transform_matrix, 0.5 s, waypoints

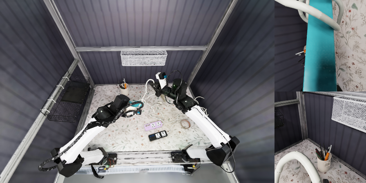R 372 -55 421, 69 71 -14, 72 -70 0, 7. L 274 114 324, 70 -24 -67, -65 18 -74, 30. Camera -86 49 912, 63 -1 -78, -2 -100 -1
right matrix: 0.096 0.718 0.689 0.372 0.102 -0.696 0.711 -0.055 0.990 0.002 -0.140 0.421; gripper: 0.007
left matrix: -0.294 -0.650 0.701 0.274 -0.955 0.176 -0.238 0.114 0.032 -0.739 -0.673 0.324; gripper: 0.030

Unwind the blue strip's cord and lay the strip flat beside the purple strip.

right matrix: 0.171 0.573 0.801 0.342 0.101 -0.819 0.565 -0.146 0.980 -0.016 -0.197 0.386; gripper: 0.000
left matrix: 0.280 -0.440 0.853 0.277 -0.944 -0.287 0.162 0.138 0.174 -0.851 -0.496 0.305; gripper: 0.000
